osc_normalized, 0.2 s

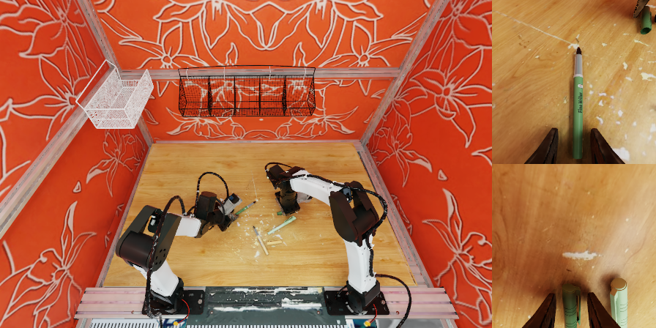R 335 -108 14, 4 -9 -100, -94 -34 -1, 32. L 319 114 14, 47 -61 -64, -80 -60 -1, 33. Camera -131 54 877, 64 1 -77, 0 -100 -1

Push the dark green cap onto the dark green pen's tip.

[0.005, 0.001, 0.004, 0.000, 0.000, 0.000, 0.29, 0.003, -0.001, 0.003, 0.000, 0.000, 0.000, 0.28]
